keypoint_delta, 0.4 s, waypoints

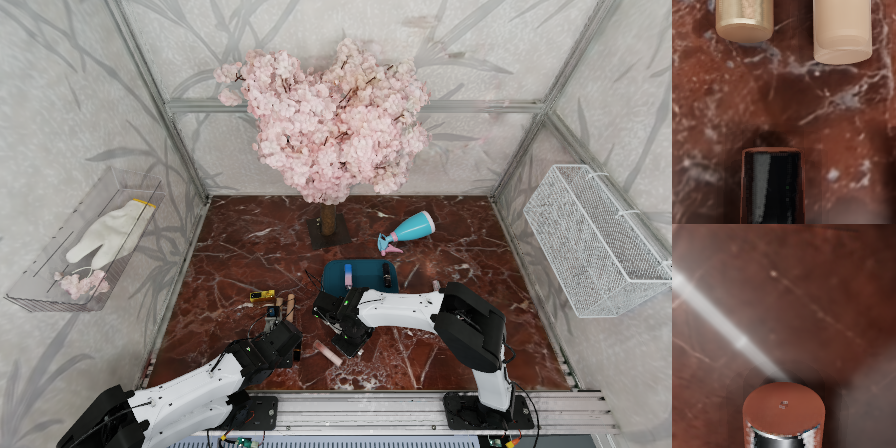R 43 873 277, 2 100 -1, 67 0 74, 23. L -162 873 274, 0 88 47, 100 -1 1, 26. Camera 889, 0 77 63, 100 0 0

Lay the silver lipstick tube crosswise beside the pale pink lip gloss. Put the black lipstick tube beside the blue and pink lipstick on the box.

R500500500505500506495500495 L501500501491499499515500499
